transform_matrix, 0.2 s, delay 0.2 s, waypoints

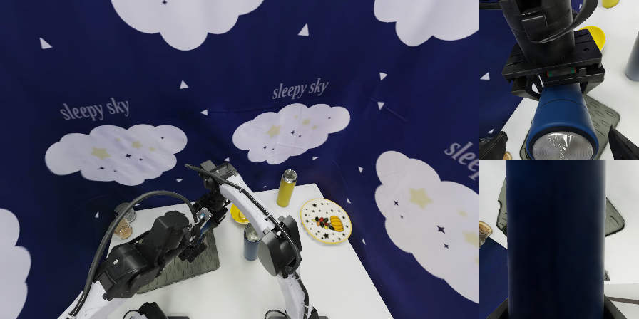R 287 93 193, -20 42 -89, -53 -81 -26, 65. L 223 109 275, 71 -22 -68, -60 -69 -40, 91. Camera -59 -38 865, 70 0 -72, 0 -100 0
right matrix: 0.826 -0.528 -0.198 0.287 -0.416 -0.808 0.418 0.093 -0.381 -0.262 -0.887 0.193; gripper: 0.065
left matrix: 0.382 -0.597 0.706 0.223 -0.687 -0.694 -0.215 0.109 0.618 -0.403 -0.675 0.275; gripper: 0.091

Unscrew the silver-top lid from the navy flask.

right matrix: 0.825 -0.529 -0.196 0.286 -0.417 -0.806 0.420 0.093 -0.381 -0.265 -0.886 0.193; gripper: 0.024
left matrix: 0.395 -0.618 0.680 0.224 -0.707 -0.677 -0.204 0.110 0.586 -0.400 -0.704 0.262; gripper: 0.092
